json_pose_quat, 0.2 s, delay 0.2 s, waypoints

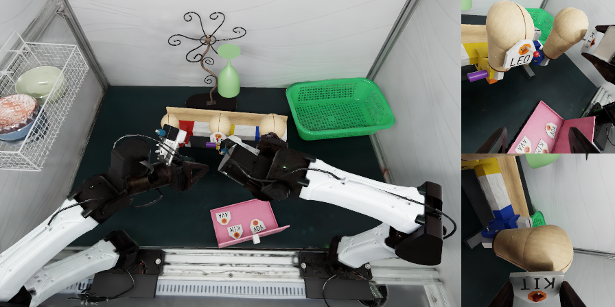R 243 -93 298, 89 -15 -43, 39 -22 89, 45. L 194 94 266, 51 -75 -42, -60 -66 45, 61. Camera -153 -1 861, 54 1 -84, 2 -100 0
{"right": {"position": [0.243, -0.093, 0.298], "rotation": [0.380, 0.683, 0.496, 0.377], "gripper": 0.045}, "left": {"position": [0.194, 0.094, 0.266], "rotation": [0.365, 0.823, -0.187, 0.394], "gripper": 0.061}}

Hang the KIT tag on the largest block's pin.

{"right": {"position": [0.247, -0.091, 0.297], "rotation": [0.382, 0.684, 0.494, 0.378], "gripper": 0.040}, "left": {"position": [0.193, 0.094, 0.266], "rotation": [0.365, 0.822, -0.190, 0.394], "gripper": 0.062}}
